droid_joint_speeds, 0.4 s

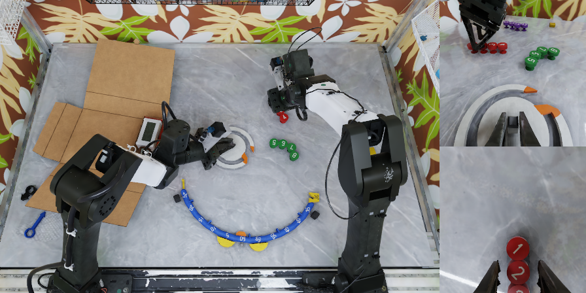R joints 12 127 95 -29 -3 -6, 519 -182 33, 44 16 -88, 32 -95 -1, 43. L joints -31 125 52 48 34 15, 373 -36 38, 35 -88 -34, -93 -37 -1, 11. Camera -4 -2 854, 41 -1 -91, -1 -100 0

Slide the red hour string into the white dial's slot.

[0.01, 0.04, 0.01, 0.04, 0.01, 0.00, 0.53, 0.00, 0.00, 0.00, 0.00, 0.00, 0.00, 1.00]
